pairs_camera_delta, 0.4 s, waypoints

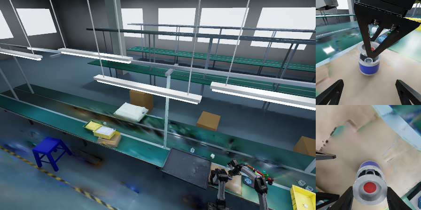R 885 841 1776, -4 69 72, 96 -16 21, 55. L 807 877 1782, 95 2 30, 24 53 -82, 89. Camera 1754, 0 -84 -54

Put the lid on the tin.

R: position x=+0 y=+6 z=+4 rotation rx=-0.6 ry=+0.5 rz=-0.1 grip=-41 | L: rotation rx=+0.0 ry=-0.1 rz=+0.0 grip=+1
